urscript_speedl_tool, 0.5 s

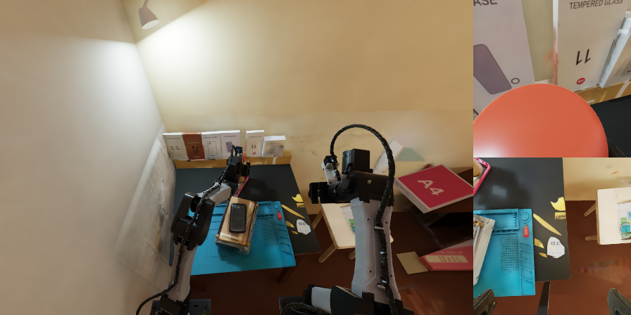R 291 576 371, -2 88 48, 100 0 3, 93. L 12 739 675, 22 33 92, 97 1 -23, 70. Camera 899, -1 73 69, 100 1 0

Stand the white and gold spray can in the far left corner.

speedl(in_tool([0.000, 0.000, 0.000, 0.00, 0.00, 0.00]), a=5) # right
rq_move(0) # right
speedl(in_tool([-0.001, -0.001, -0.001, 0.00, 0.00, 0.00]), a=5) # left
rq_move(64) # left
